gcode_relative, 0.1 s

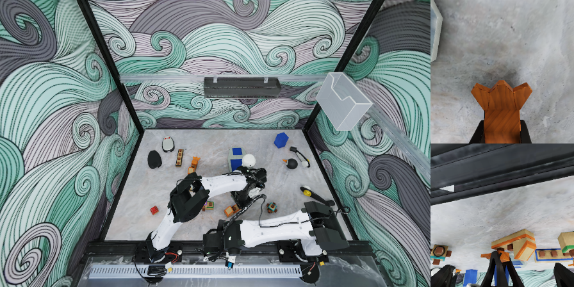R 72 -20 82, 47 -13 -87, 27 96 0, 95. L 195 -56 40, 0 1 -100, -86 -51 0, 29. Camera -138 68 869, 66 -1 -75, 0 -100 0

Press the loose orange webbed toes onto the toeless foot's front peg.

T1 G91 G1 X0.0 Y0.0 Z0.0 A0.0 B0.0 C0.0 S95.1
T2 G91 G1 X0.0 Y0.0 Z0.0 A0.0 B0.0 C0.0 S0.0
